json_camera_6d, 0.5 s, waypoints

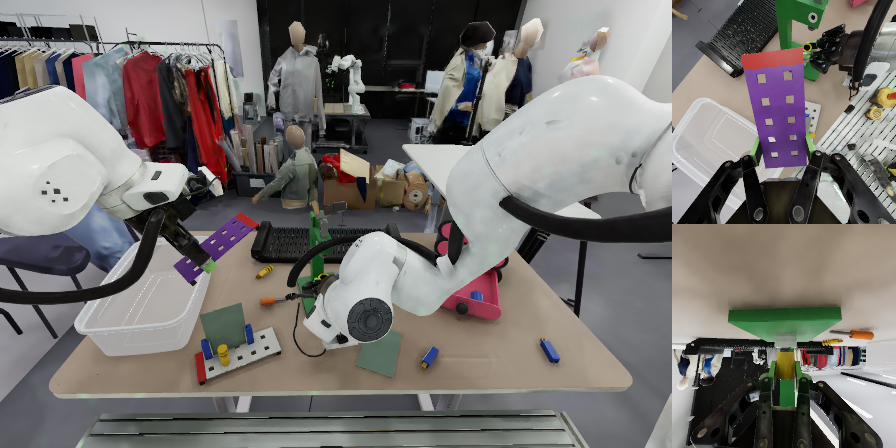R -30 148 775, -24 3 97, -96 11 -24, 30. L -264 70 596, 27 64 72, 72 36 -59, 70. Camera 589, 2 -86 -50
{"right": {"position": [-0.030, 0.148, 0.775], "rotation": [0.116, 0.993, 0.002, -0.964, 0.113, -0.239], "gripper": 0.030}, "left": {"position": [-0.264, 0.070, 0.596], "rotation": [0.638, -0.680, 0.361, 0.720, 0.363, -0.591], "gripper": 0.070}}

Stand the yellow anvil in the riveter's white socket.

{"right": {"position": [-0.030, 0.154, 0.779], "rotation": [0.115, 0.993, 0.004, -0.965, 0.113, -0.236], "gripper": 0.000}, "left": {"position": [-0.264, 0.070, 0.596], "rotation": [0.638, -0.680, 0.361, 0.721, 0.363, -0.591], "gripper": 0.031}}
